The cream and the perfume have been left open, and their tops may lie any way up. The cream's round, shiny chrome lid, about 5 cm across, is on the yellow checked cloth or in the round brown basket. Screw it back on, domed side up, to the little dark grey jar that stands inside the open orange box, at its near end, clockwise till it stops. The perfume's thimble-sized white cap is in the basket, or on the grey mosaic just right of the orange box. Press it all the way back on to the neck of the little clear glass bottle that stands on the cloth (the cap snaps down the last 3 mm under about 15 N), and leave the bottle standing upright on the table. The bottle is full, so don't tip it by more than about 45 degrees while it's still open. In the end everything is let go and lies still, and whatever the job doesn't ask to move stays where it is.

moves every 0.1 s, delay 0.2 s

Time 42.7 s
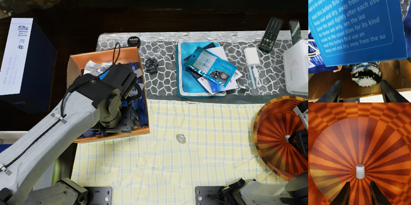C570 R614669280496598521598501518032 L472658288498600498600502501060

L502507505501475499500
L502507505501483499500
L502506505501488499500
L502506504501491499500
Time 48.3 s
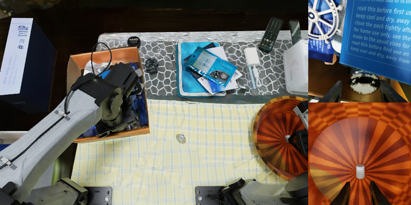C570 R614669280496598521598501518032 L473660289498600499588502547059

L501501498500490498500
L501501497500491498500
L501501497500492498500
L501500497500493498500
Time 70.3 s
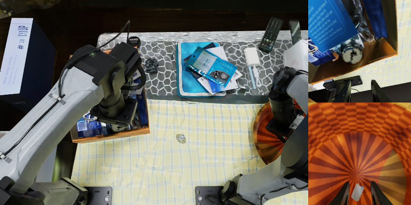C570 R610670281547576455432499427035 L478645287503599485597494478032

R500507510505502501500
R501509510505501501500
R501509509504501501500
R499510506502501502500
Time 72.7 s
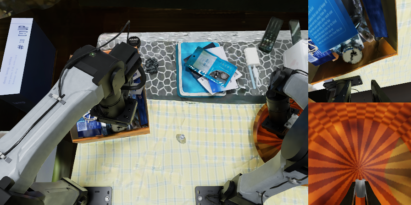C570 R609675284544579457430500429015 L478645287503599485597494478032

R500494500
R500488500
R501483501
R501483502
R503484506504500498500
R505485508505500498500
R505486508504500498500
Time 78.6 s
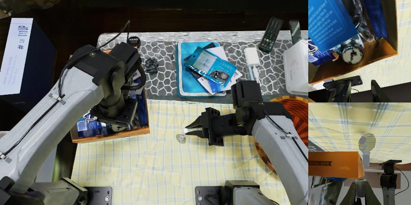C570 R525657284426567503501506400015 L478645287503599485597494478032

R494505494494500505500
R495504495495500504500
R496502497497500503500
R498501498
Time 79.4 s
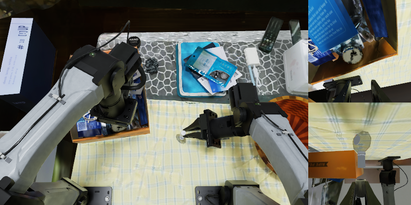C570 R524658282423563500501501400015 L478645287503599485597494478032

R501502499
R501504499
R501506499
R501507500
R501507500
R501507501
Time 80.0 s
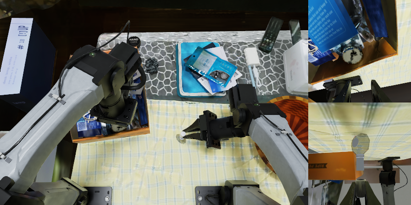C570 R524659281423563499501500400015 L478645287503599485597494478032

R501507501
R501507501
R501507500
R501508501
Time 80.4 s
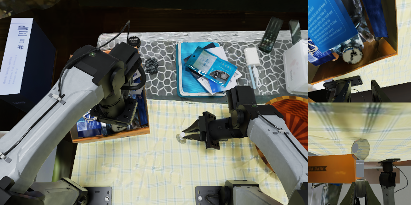C570 R524661281423563499501500400015 L478645287503599485597494478032

R501505501
R501502500
hold
hold
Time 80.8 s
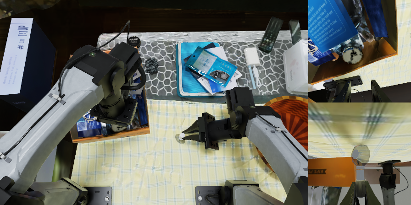C570 R523663281423563499501500400015 L478645287503599485597494478032

R501502501
R500503501
R500505501
R500505500
R500505499
R501505499
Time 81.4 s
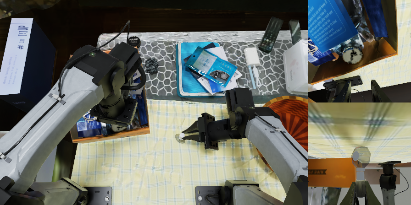C570 R523664282422563500501501400015 L478645287503599485597494478032

R501504500500500499519
R501503500500500499519
R501502500500500499512
hold
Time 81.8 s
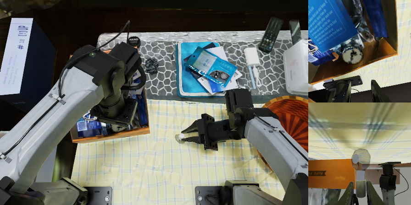C570 R523665281422563500501501400027 L478645287503599485597494478032

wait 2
R501492500499498491500
R500483500499495484500
R501475505500494479500
R502472512504494477500
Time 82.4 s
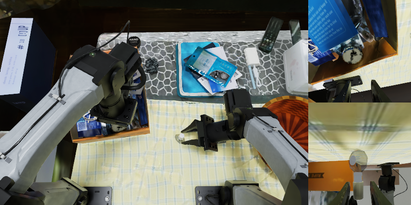C570 R523665279425566496503497400033 L478645287503599485597494478032

R504477510503495475500
R505481508503495475500
R506487509503495474500
R506492509502495474500
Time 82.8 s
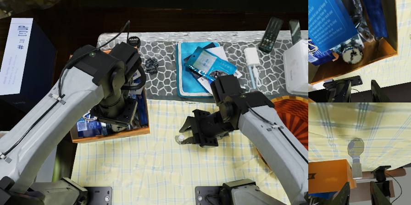C570 R522658279442580487513493401033 L478645287503599485597494478032

R507496508501495474494
R507496508501495474494
R507497509502495474488
R507498510502495474488
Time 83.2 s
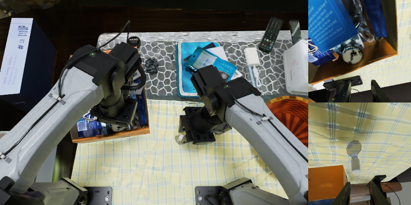C570 R522656279465592481520487403030 L478645287503599485597494478032

R508499510502495474488
R508499510503494474490
R507498510504494474492
R507498510504494475494
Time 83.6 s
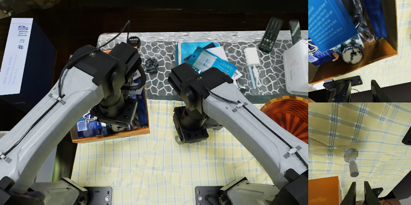C570 R522657278491596475525478406012 L478645287503599485597494478032

R506497511504497482495
R505496512505499490500
R504494510505500495500
R502493508504500497500
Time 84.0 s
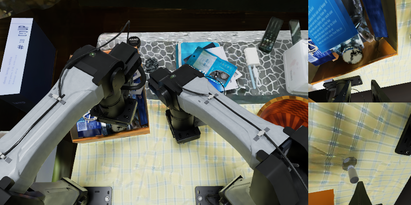C570 R523659279514596474526471408000 L478645287503599485597494478032

R501493507504500498500
R501493507503500498500
R501495505503500499500
R500497503
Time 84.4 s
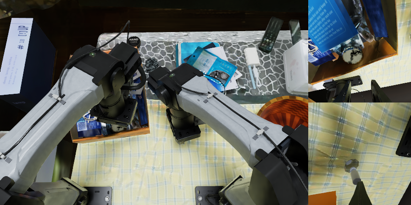C570 R524658280516596476525473407000 L478645287503599485597494478032

hold
hold
hold
hold
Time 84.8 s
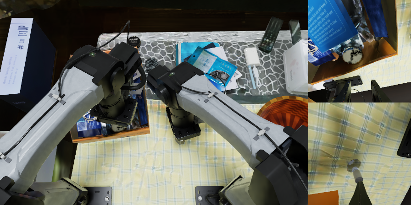C570 R524657281517596478525474407000 L478645287503599485597494478032

hold
R499502496
R498504493
R499507493
R501510495
R503511495
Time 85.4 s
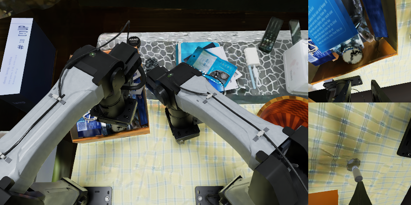C570 R523657281518596479525475407000 L478645287503599485597494478032

R503511495
R503511495
R503511495
R504515493497500498500
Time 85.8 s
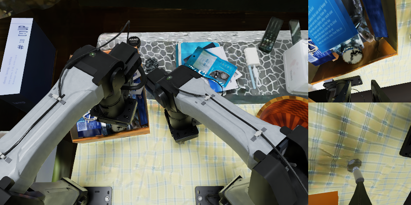C570 R523659281517596480525476406000 L478645287503599485597494478032

R506519491495500497500
R508523489493500495500
R509526488492500494500
R509523488493500495500
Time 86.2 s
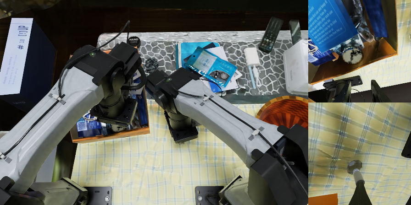C570 R523662280518596479525475406000 L478645287503599485597494478032

R510523487492500494500
R510523487492500494500
R507512490495500497500
R504502494498500499500
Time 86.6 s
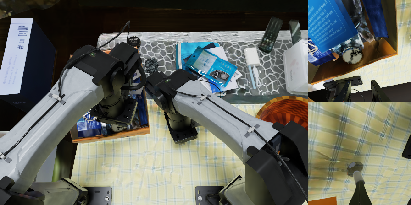C570 R523663280518596478525474407000 L478645287503599485597494478032

R504503494
R503504495
R503504495
R503504495
R503504495
R503504495
R503504495
R503504495
R502504496
R502504496
R502504497
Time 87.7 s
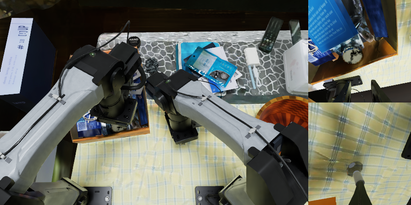C570 R524663280518596478525474407000 L478645287503599485597494478032

R502503497
R502503497
R501504497
R501504498
R501503498
R501503498
R501503498
R501504498
R501504498
R500500499499500500500
R499497500500500501500
R499490500
R499482500
R499467500506500505540
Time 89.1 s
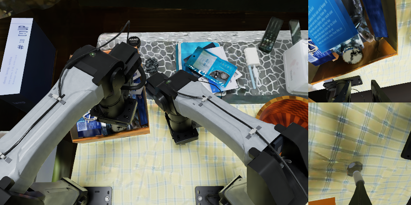C570 R524663279519596478525474407000 L478645287503599485597494478032

R495455505513500511540
R495446505519500516522
R497444503520500517500
R498461502514500512500
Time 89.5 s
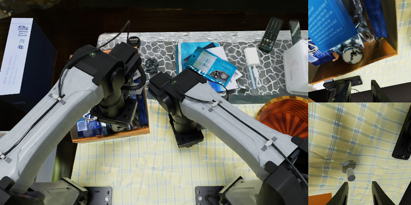C570 R526655277516597481526477406039 L478645287503599485597494478032

R496477504508500508500
R496488505503500504500
R496490505502500503500
R495490505503500503500
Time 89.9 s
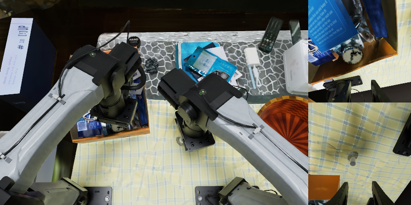C570 R526646276506600493527492404039 L478645287503599485597494478032

R495490505502500503500
R496492504502500503500
R498495503
R499498501
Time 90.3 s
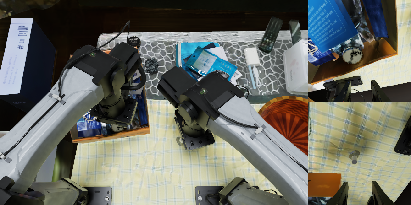C570 R526644277505600495527494404039 L478645287503599485597494478032

R499498501
hold
hold
hold
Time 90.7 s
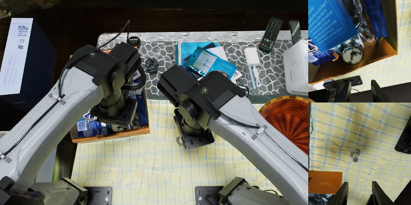C570 R525644277504600495527494404039 L478645287503599485597494478032

hold
hold
hold
hold
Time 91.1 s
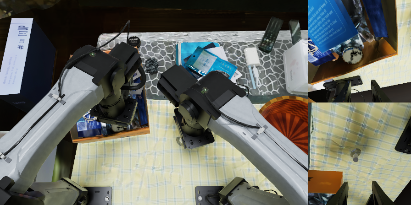C570 R525643277503600495528495404039 L478645287503599485597494478032

hold
hold
hold
hold
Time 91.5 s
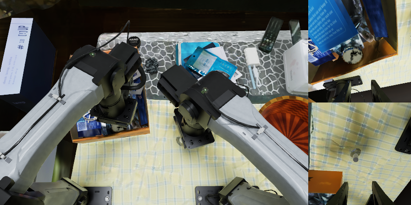C570 R525643277503600495528495404039 L478645287503599485597494478032

hold
hold
hold
hold
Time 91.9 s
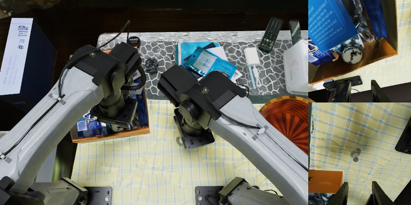C570 R525643277503600496528495404039 L478645287503599485597494478032

done
